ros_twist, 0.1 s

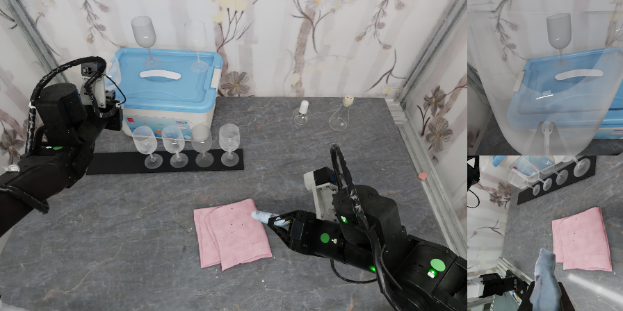R 202 -78 200, 46 68 -57, 13 -69 -72, 21. L 496 299 248, 97 -1 -26, -6 -98 -18, 7. Camera -6 -2 712, 58 2 -81, 2 -100 -1

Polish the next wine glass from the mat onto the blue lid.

right_twist: {linear: {x: 0.001, y: -0.004, z: -0.008}, angular: {x: -0.03, y: -0.01, z: -0.01}}
right_gripper: {position: 0.000}
left_twist: {linear: {x: 0.294, y: 0.045, z: -0.019}, angular: {x: -0.20, y: 0.01, z: 0.09}}
left_gripper: {position: 0.000}
